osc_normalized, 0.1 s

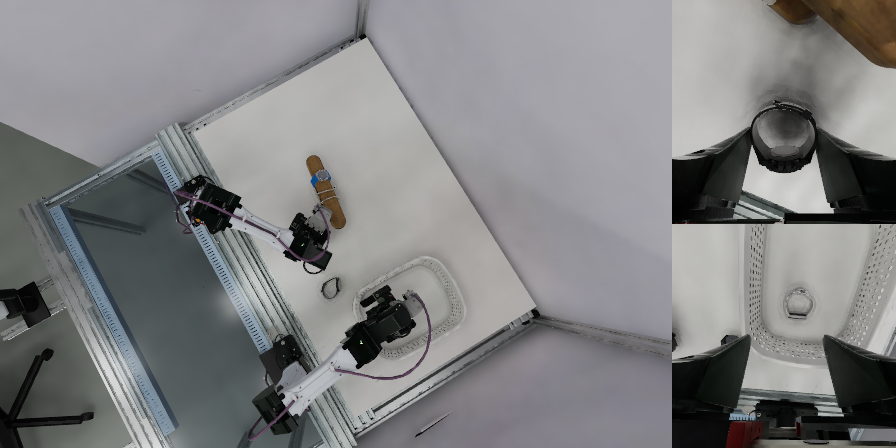R 329 -275 180, 56 6 -83, 10 -100 0, 85. L 237 42 29, 38 28 -88, 47 -88 -8, 70. Camera 246 -106 1397, 7 10 -99, 86 -51 1

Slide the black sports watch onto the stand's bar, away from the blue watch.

[0.000, 0.000, 0.000, 0.000, 0.000, 0.000, -0.99, -0.029, -0.030, 0.003, -0.002, 0.007, -0.084, -0.31]
